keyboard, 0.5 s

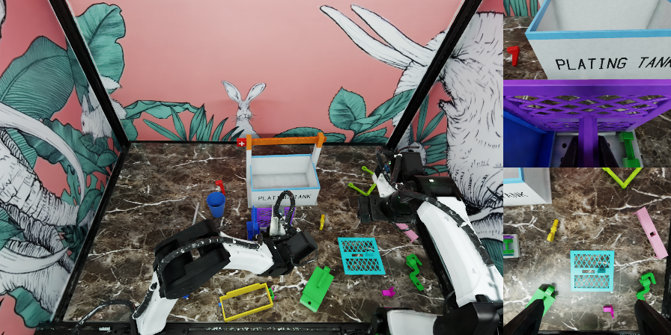R 352 675 403, 0 94 33, 100 0 -1, 88. L 86 816 442, -3 49 87, 100 0 3, 17. Camera 887, 1 76 64, 100 -1 0

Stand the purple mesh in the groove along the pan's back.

L> a3 s1 x14
